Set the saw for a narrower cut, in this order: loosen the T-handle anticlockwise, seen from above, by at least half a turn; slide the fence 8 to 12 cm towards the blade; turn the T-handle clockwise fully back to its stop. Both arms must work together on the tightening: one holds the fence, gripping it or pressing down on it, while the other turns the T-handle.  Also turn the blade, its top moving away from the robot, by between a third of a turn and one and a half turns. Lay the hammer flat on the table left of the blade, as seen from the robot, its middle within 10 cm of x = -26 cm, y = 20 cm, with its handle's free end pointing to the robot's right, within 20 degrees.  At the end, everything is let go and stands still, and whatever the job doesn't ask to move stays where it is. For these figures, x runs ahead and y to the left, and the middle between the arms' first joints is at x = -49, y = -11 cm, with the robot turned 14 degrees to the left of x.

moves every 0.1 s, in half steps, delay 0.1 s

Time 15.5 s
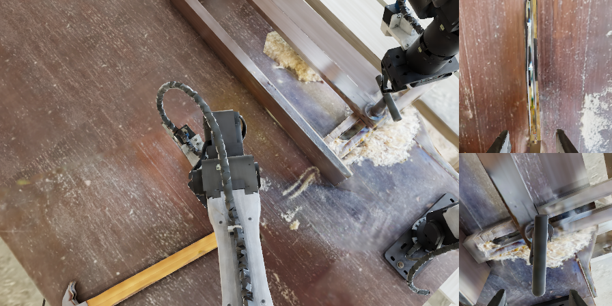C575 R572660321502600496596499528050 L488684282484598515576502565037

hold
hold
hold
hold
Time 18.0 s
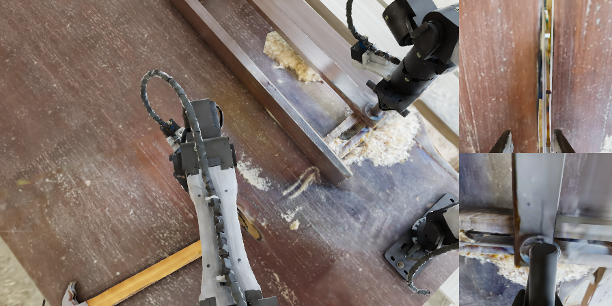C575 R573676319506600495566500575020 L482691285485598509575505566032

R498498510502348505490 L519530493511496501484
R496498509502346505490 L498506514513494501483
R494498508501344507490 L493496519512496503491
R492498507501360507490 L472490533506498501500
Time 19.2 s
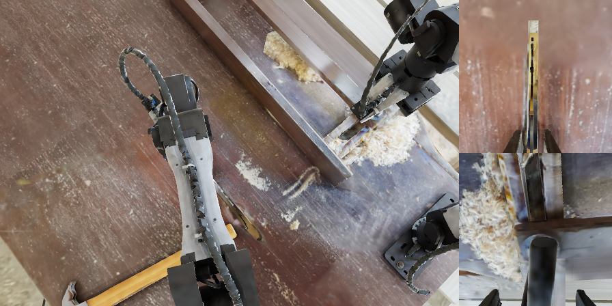C575 R574672321506600503444501583063 L470695303484598515573502568036

R494446489497570505500 L585432392
R499484473490614507500 L598466387502502501494
R497490479493642506500 L590500420510500502494
R496490485497658507500 L548522467514498502481
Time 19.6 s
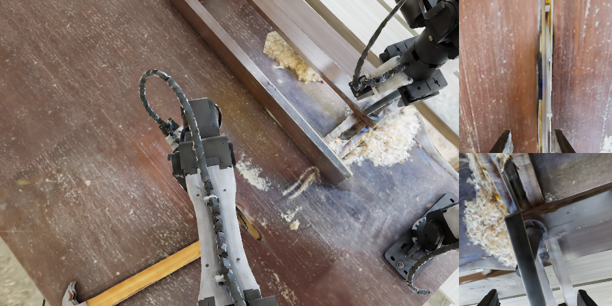C575 R573667322506600502482499598063 L484691283485598510576505565031

R494490489499666506500 L518530490513496501484
R493490490499670506500 L496506514514494502483
R491490491499674506500 L491490520514496502490
R491490491501674507500 L469480539510496502500
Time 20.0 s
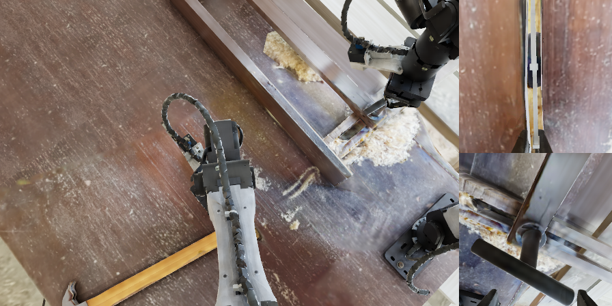C575 R574667321507600499549498587063 L488697282486598512575503566006

R492490494502674505500 L445476556505498503500
R491490496502674505500 L419478586505498504500
R491490496502676505500 L403484605508500506500
R491490496502676505500 L408488599508500506500
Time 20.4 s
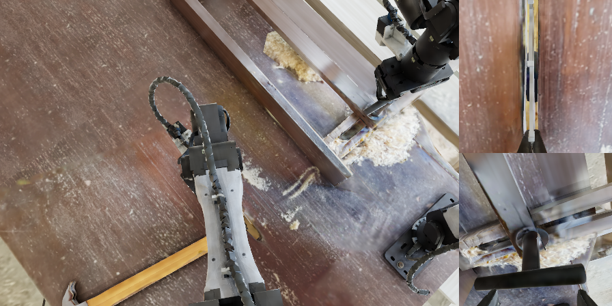C575 R574667321505600495599496513063 L479696292486598511574503567003

R493490497502676505500 L419488586507500503500
R493490497503664503500 L457456542505502503534
R495490497503654503500 L485422509507500503534
R495528497503610503500 L539424450507500503519
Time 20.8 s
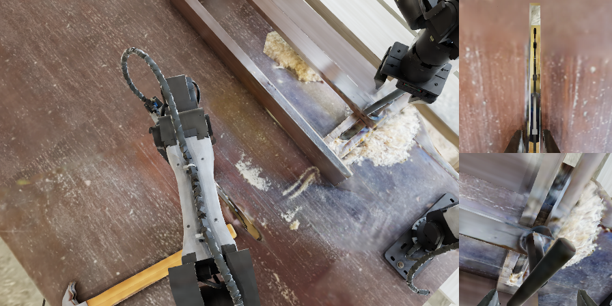C575 R574667321501600495584496445063 L471696301485598512574503567027

R495568497503568503500 L584432400
R494564499503536503500 L597466390505502503494
R490534513508518506500 L586498423513502501494
R486504525512510508500 L545522470514498502481
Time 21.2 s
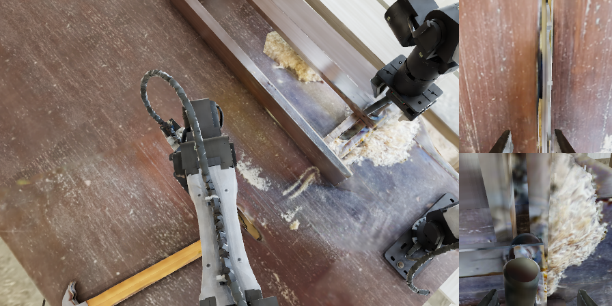C575 R575676318501600492559493419063 L485691283485598510576505565031

R490500517508504506500 L517530492513496501484
R492498507505504504483 L496506514514494502483
R494496504503502503483 L494494517512496503490
R495496502501502503460 L471484535507496503500
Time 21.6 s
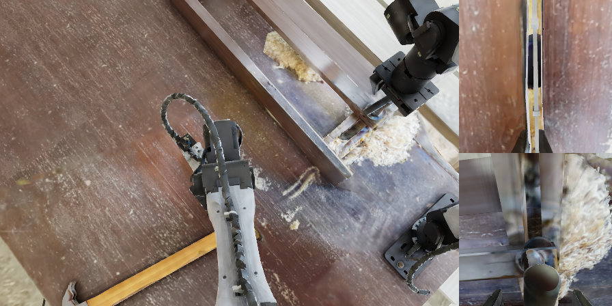C575 R574676320499600495558496419052 L487697282485598512575503566006

R495496502501502503460 L446480555
R495496502501502503467 L421480585
R494496504503502503480 L402486607509498504500
R494496504503502503480 L405492601509500504500
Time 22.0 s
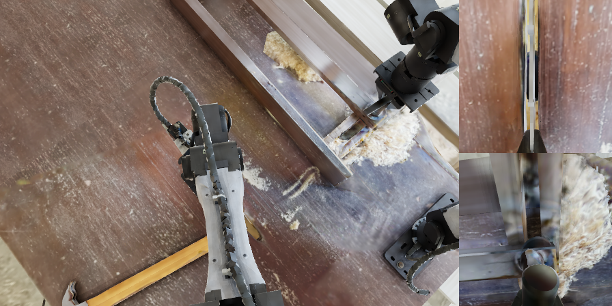C575 R574676320499600495558496418020 L480695292486598511575503566003

R494496504503502503480 L418490588507500503500
R494496504503480503490 L457460542507500503534
R494496504503456503490 L486428507506500505534
R494496504503422503490 L539424443505500504519
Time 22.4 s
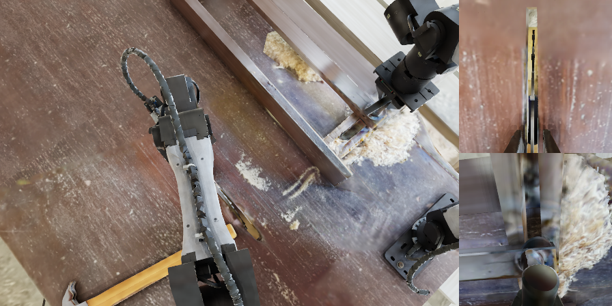C575 R574676320499600495562496421020 L471696302485598513574503567036

R494496504501394503490 L581426401
R494496504501376503490 L595462390505500503494
R495496502501368503490 L586496423513500501494
R495496502501362503490 L547522469514498502480
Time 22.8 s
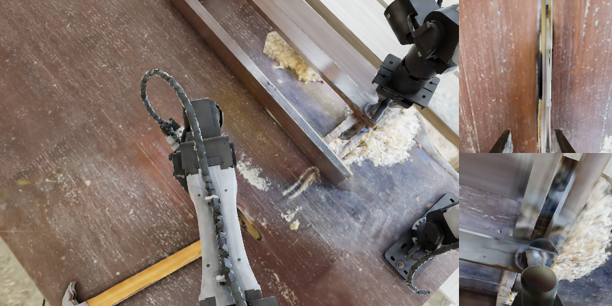C575 R574676320501600495592497461020 L485691283485598510576505565031

R495496502501360503490 L519530493511496501484
R496496500501358503490 L498508514513494501483
R496496500499358502490 L492496516513496501491
R496496500499372502490 L472490533506498501500
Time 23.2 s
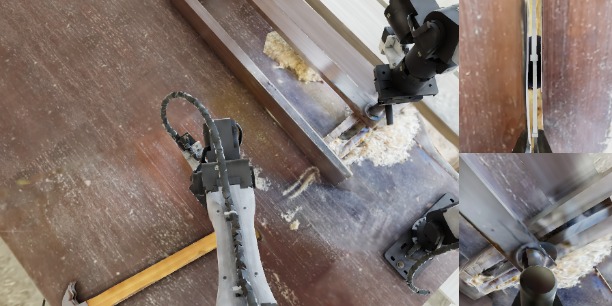C575 R573676321502600495597499524020 L487696282485598513575503566003

R498496499499388502490 L449484554
R498496499500422500490 L424486584
R498496499500452500490 L407492602507498503500
R498496499500472500523 L415496593505500503500
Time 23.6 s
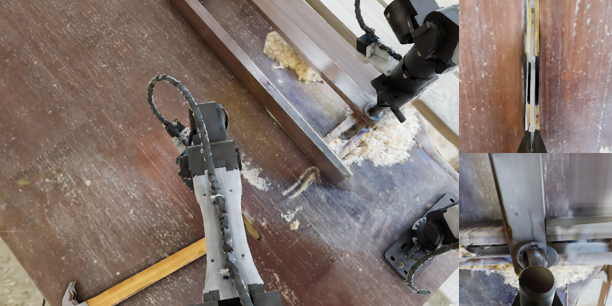C575 R573676321503600497579499561020 L478695293485598513574503567003

R498496499500484500523 L426494578
R498496499500488500519 L464462536504502502534
R499496497500492500500 L492430503505500503534
R498496499 L508432484504500502518
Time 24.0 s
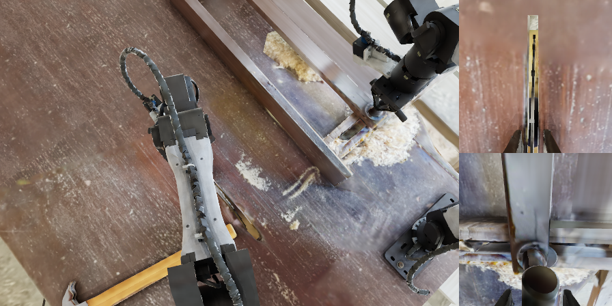C575 R573676321503600497576500565041 L470696302485598514574502567027

R498496499 L508442482
R500496500 L504456486
R500496500 L504470486
R499496502 L504474486
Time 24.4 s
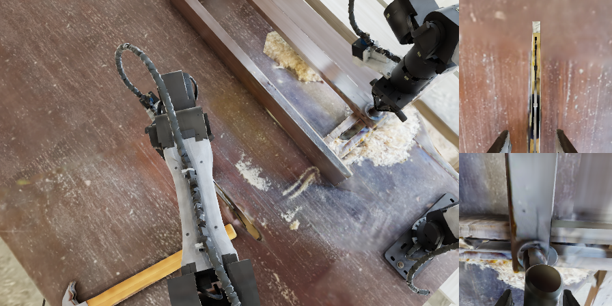C575 R573676320504600496575500567041 L470691301484598515574502567036

R499496502 L506476487
R499496502 L504476491
R499496502 L502478496
R498496504 L503488499
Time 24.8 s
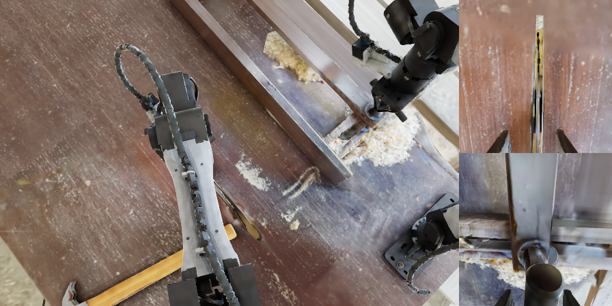C575 R573676320504600496575500567041 L471688300484598515574502567036

R499496502
R499496502
hold
hold
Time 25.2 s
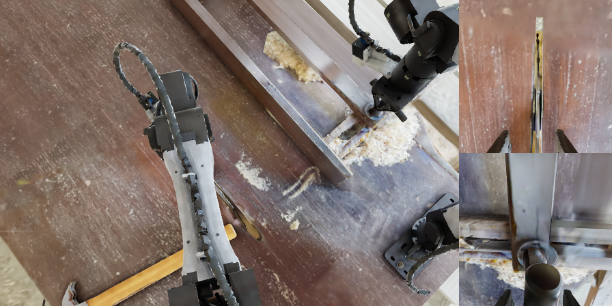C575 R573676320504600496575500567041 L471688300484598515574502567036

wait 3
L517478501501502503524
L536454503503502503524
L566418504508502506513
L585384511514502509500
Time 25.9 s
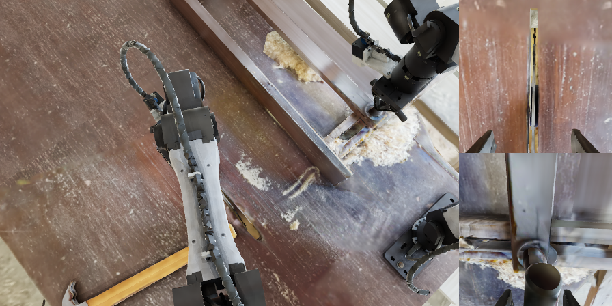C575 R573676320504600496575500567041 L474687299483598513575504566060

L604380513517502510500
L613392512517500510500
L624438504513498510500
L629470502510494511500
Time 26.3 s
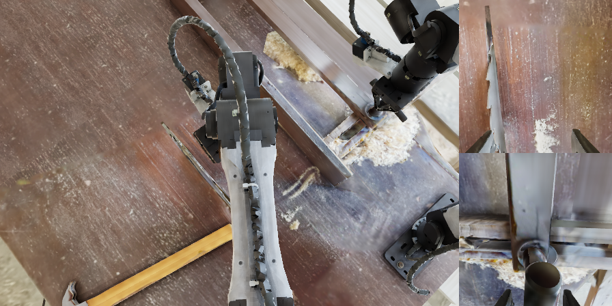C575 R573676320504600497575500567041 L497669302479595524579502562060

L633490504510494511500
L632492506513492510500
L629498511512492508500
L627508517508490506500
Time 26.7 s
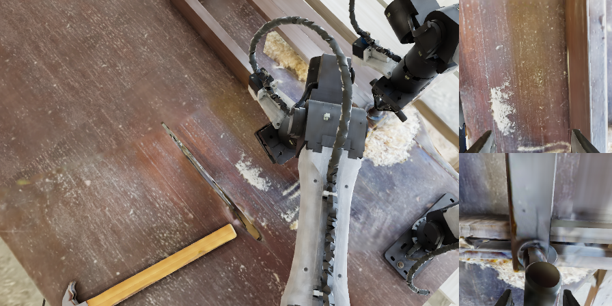C575 R573676320504600497575500567041 L519666302476593529580502560060

L593566514502488505500
L561620506495488506500
L521626498493488506500
L498602514498490504500
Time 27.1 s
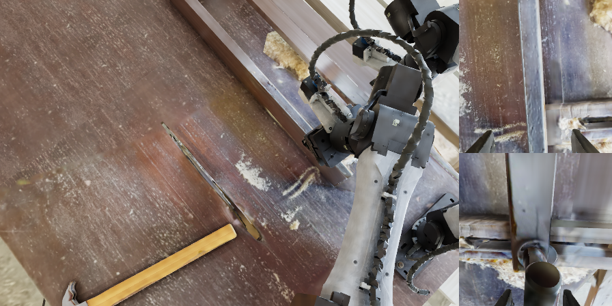C575 R573676320504600497575500567041 L537672301475592530580502560060

L494560523504492502500
L495532524506494501500
L494526522504496502460
L493528515501496503460
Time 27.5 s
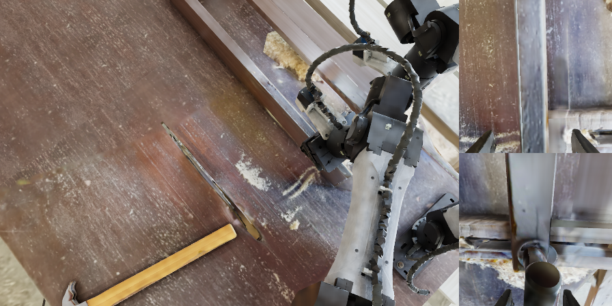C575 R573676320504600497575500567041 L538679302474592531578502562041

L492528512499496502460
L491528509498498504479
L491528509498498504481
L493528510498500504481
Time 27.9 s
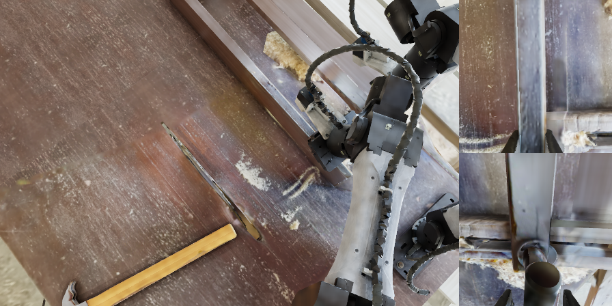C575 R573676320504600497575500567041 L537679302474591531578501563020

L493528510498500504481
L480528500
L467528491
L443528471
L420528454494500504490
L398528440489500504490
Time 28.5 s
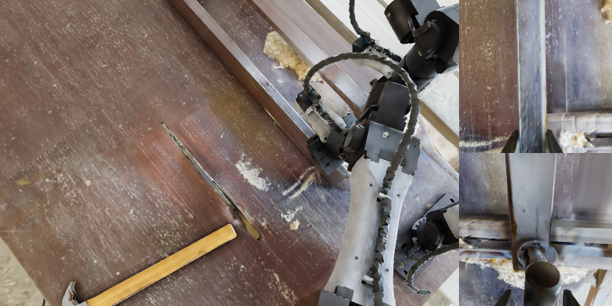C575 R573676320504600497575500567041 L536679301475590537577496563020

L387526430485500504490
L382526426484500506490
L380526425484500506490
L392526433484500506490
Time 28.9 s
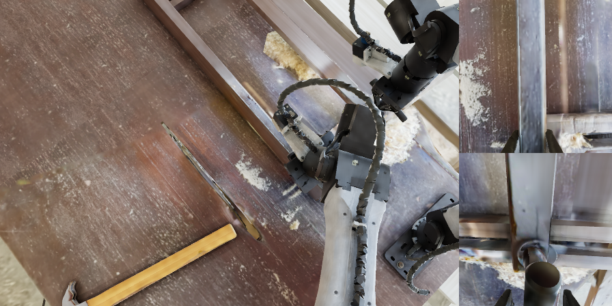C575 R573676320504600497575500567041 L524679292475589537577495563020

L403526442484500506490
L424524459484500506490
L439524470484500506490
L448526474484500506490
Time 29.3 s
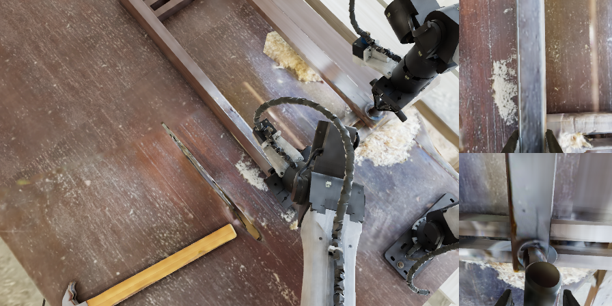C575 R573676320504600497575500567041 L518679287475590537578496563020

L451526477484500506490
L451524477484500506490
L453524478484500506490
L453524478484500506490
L453526478484500506490
R500500500500500500460 L462520482484500506490
R500500500500500500460 L471516487484500506490
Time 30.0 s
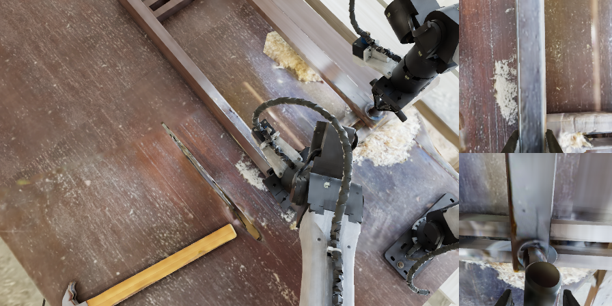C575 R573676320503600497575500566030 L518679287475590537578496563020

R502502501500500500480 L479512493484500506490
R502502501500500500480 L488506497484500506490
R500502500500532500480 L488506497489500506490
R500502500500564500490 L486506496491498505490
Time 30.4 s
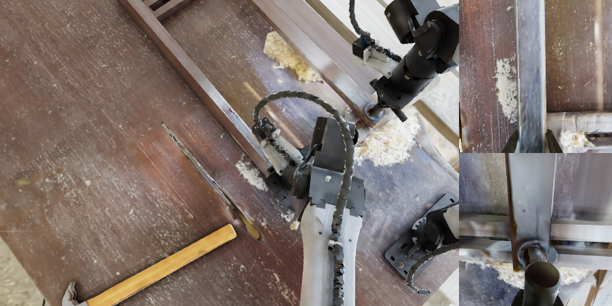C575 R573676320503600497576500565021 L518679287474591532577499563020

R500502500500608500490 L486506496494500504490
R500502500500638500490 L486506496494500504490
R498502499499656502490 L486506496496500505490
R497502501499666502490 L486506496496500505490
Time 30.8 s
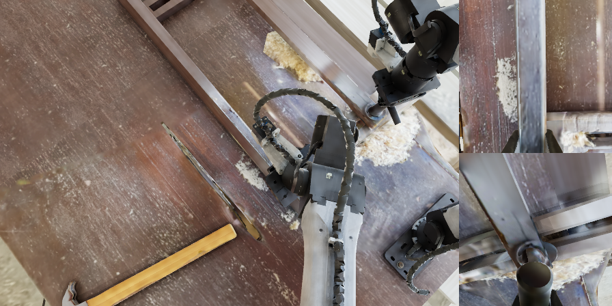C575 R573676321502600495599499515020 L518679287474591532577500563020

R499502502500672500490 L486506496496500505490
R499502502500676500490 L486506496496500505490
R498502504501676498490 L486506496496500505490
R498502504501676498490 L486506496496500505490
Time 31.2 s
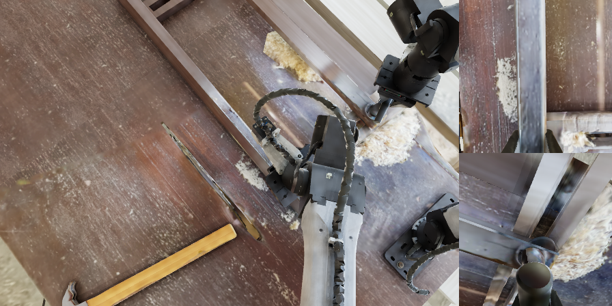C575 R574676320499600494585498447020 L518679287474591532577500563020

R498502504502662496490 L486506496496500505490
R499502506503646497490 L486506496496500505490
R499502506503602497490 L486506496496500505490
R499502506503562497490 L486506496496500505490
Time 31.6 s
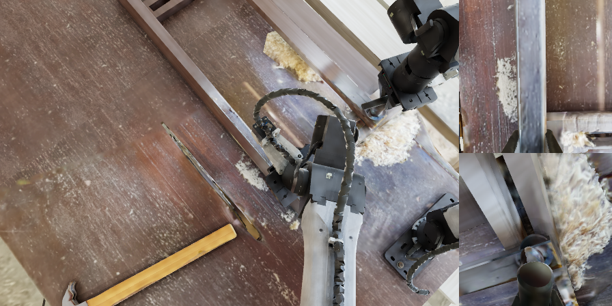C575 R574676319496600495520496402020 L518679287474591532577500563020

R498500508503534497540 L486506496496500505490
R500498509503518497540 L486506496496500505490
R501458507503510497536 L486506496496500505490
R502420505503504497506 L486506496496500505490
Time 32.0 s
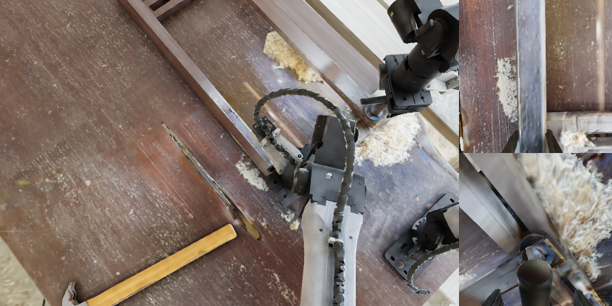C575 R574675320496600496508497400059 L518679287474591532577500563020

R503430499502466496500 L486506496496500505490
R509464486496426494500 L486506496496500505490
R512500475492384490500 L486506496496500505490
R509510480492356490500 L486506496496500505490
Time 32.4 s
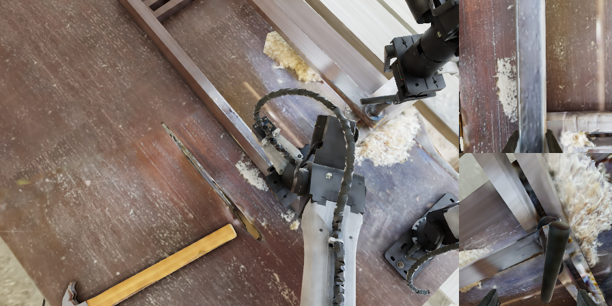C575 R573664322494600501523502403063 L518679287474591532577500563020

R508508488495340491500 L486506496496500505490
R506508492497330492500 L486506496496500505490
R505508494499326493500 L486506496496500505490
R504508495499324493500 L486506496496500505490
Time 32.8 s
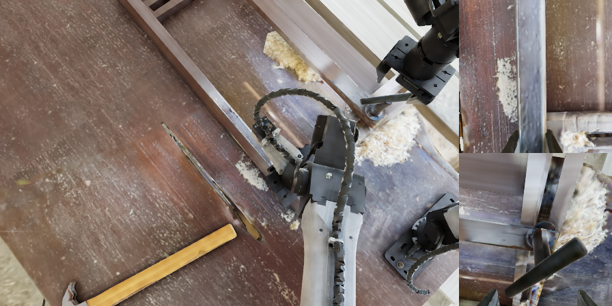C575 R574664321497600497587501451063 L518679287474591532577500563020

R503508497498324495500 L486506496496500505490
R503508497498322495500 L486506496496500505490
R502508496498322495500 L486506496496500505490
R501508498500322496500 L486506496496500505490
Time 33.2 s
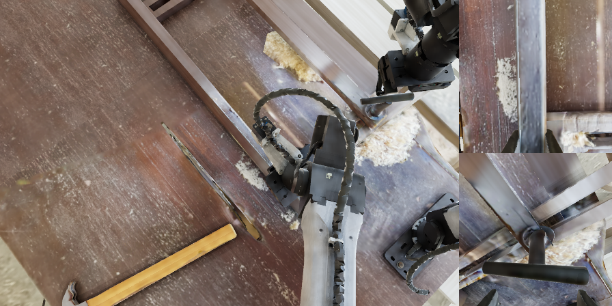C575 R573664321501600497595500531063 L518679287474591532577500563020

R501508498499322497500 L486506496496500505490
R499508497497322497500 L486506496496500505490
R499508497497332497500 L486506496496500505490
R499508497497342497500 L486506496496500505490
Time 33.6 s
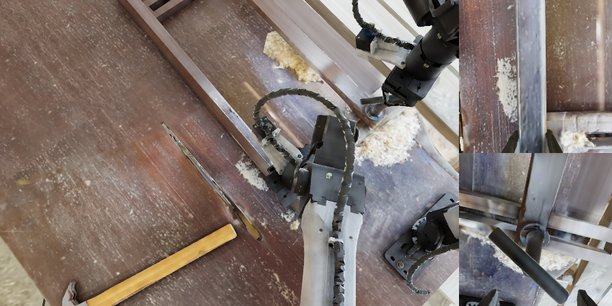C575 R573664321503600499542499591063 L518679287474591532577500563020

R497548497496388498500 L486506496496500505490
R496586498496430498500 L486506496496500505490
R495586496496462500500 L486506496496500505490
R494560504499478502500 L486506496496500505490
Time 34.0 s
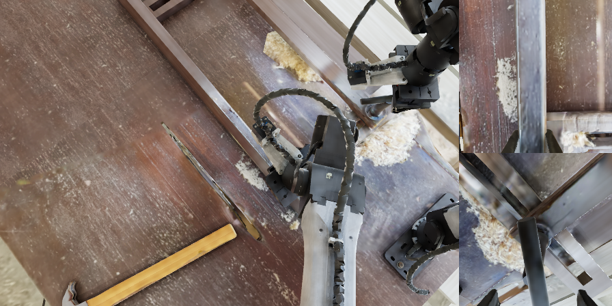C575 R574672319505600498500502600063 L518679287474591532577500563020

R490530513503486503500 L486506496496500505490
R493522506499490502500 L486506496496500505490
R495522497496494500483 L486506496496500505490
R496520494494494499483 L486506496496500505490
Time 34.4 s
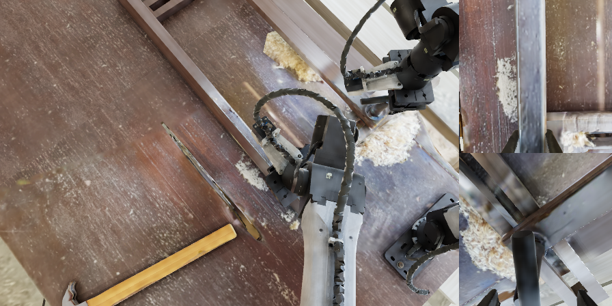C575 R573673321504600502496498600059 L518679287474591532577500563020

R497520492494496499460 L486506496496500505490
R497518492494496499460 L486506496496500505490
R496518494494496499467 L486506496496500505490
R496516505500498500480 L486506496496500505490
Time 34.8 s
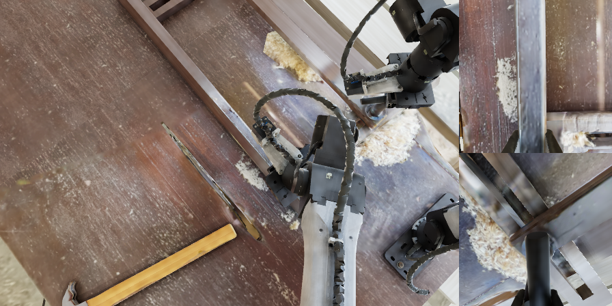C575 R574674319504600499495501600020 L518679287474591532577500563020

R497516505500498500480 L486506496496500505490
R497516505500498500480 L486506496496500505490
R497516505500526500490 L486506496496500505490
R497516505500556500490 L486506496496500505490
R497516505500594500490 L486506496496500505490
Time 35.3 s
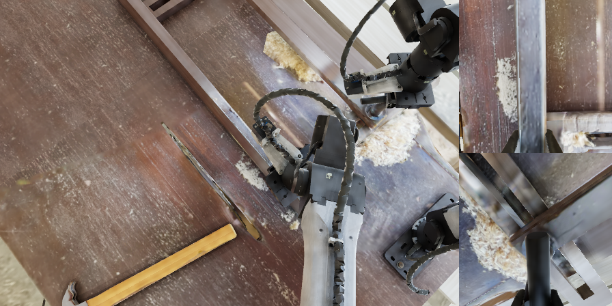C575 R573674319504600499503501600021 L518679287474591532577500563020

R497516505500622500490 L486506496496500505490
R497516505500638500490 L486506496496500505490
R497516507500648500490 L486506496496500505490
R498516508501652498490 L486506496496500505490
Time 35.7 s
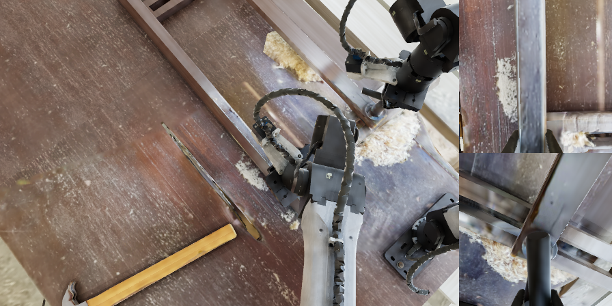C575 R573674319503600496557501582020 L518679287474591532577500563020

R498516508501654498490 L486506496496500505490
R500516509502642496490 L486506496496500505490
R502516510502630496490 L486506496496500505490
R504516511503592495490 L486506496496500505490
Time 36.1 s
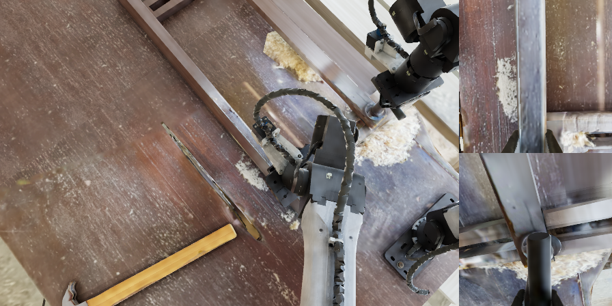C575 R573674319500600494596502529020 L518679287474591532577500563020

R504516511503558495490 L486506496496500505490
R500500500500500500490 L500500500500500500490
hold
hold
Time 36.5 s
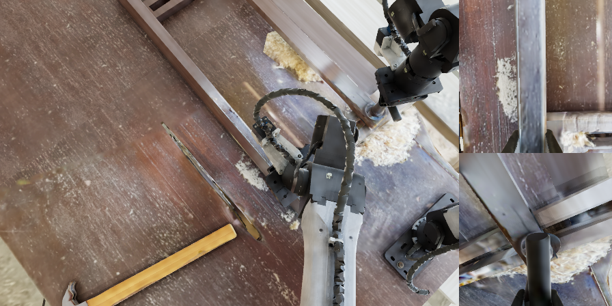C575 R573674319501600494598501522020 L518679287474591532577500563020

hold
R498498504502502501525 L500498500500500500540
R500496504502502501525 L500496500500500500540
R500494504502502501521 L500494500500500500532
R499492502 L500488500
R499468502 L500460500
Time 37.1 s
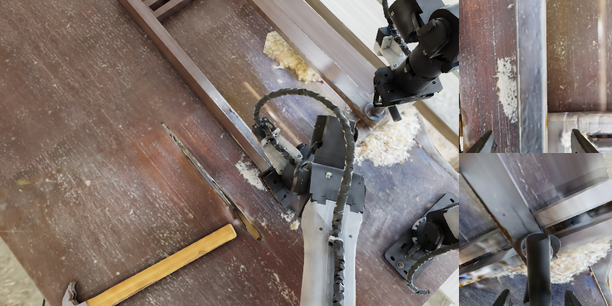C575 R573674319501600494598501522044 L518679287474591532577500563060

R499444502 L500432500
R499406502 L495390497
R503386495 L485364489
R507400485495502497500 L480378477
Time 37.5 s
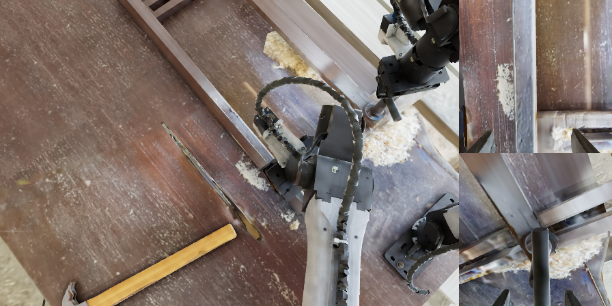C575 R572662323499600499598501522044 L518668290474590534577498564060

R509426476489502495500 L477402468493500501500
R512468470485502493500 L484442462490502502500
R509490476485502495500 L491462467493504501500
R507500481488502497500 L495474473
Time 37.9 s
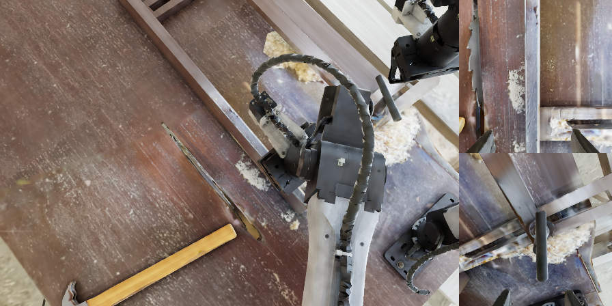C575 R572652321499600499598501522044 L516658289473591532576499564060

R504500491493502497500 L498474481
R503498495 L499474484
R502498496 L498472486
L499474488
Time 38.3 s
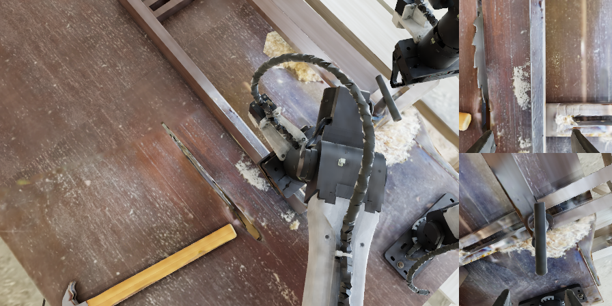C575 R573653320500600496598501522044 L515658287473591531577502564060

L499478493
L502490496
hold
L504502502
